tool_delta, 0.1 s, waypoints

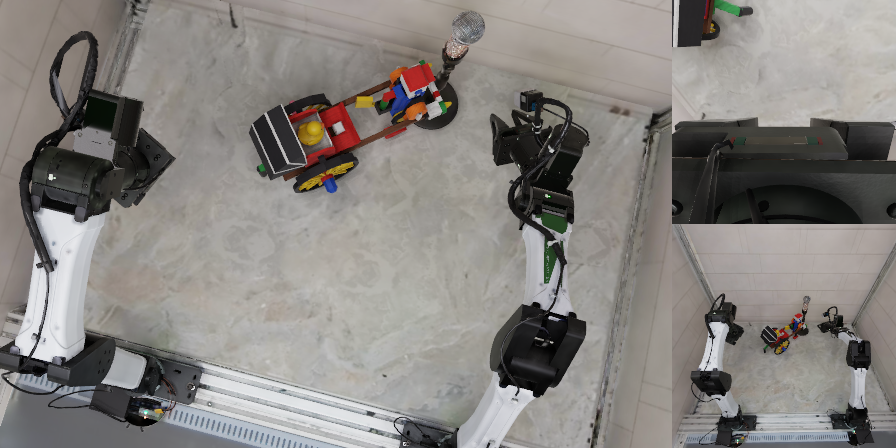R 328 1035 345, -22 52 82, -97 -6 -22, 40. L -289 853 208, 2 96 29, -66 23 -71, 45. Camera 1139, 0 99 13, 100 0 0

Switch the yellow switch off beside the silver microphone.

R461473443506493495509 L500500500500500500501
